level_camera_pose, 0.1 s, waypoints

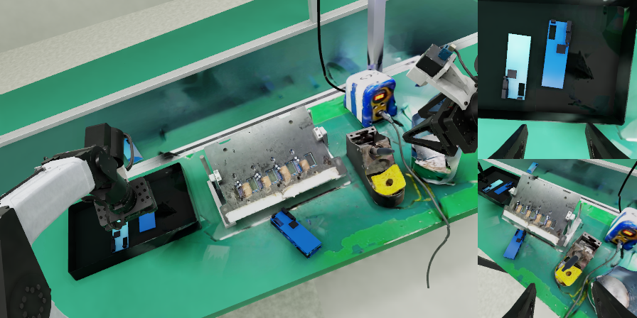R 186 473 460, -64 58 50, 62 0 79, 60. L -361 609 464, -15 95 29, 93 3 36, 60. Camera 710, -17 72 68, 97 23 0
R547618365436558550562500579060 L410652366485595529593503536060

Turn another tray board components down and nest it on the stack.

R547618365436559550562500579060 L405654374488589544597501525060
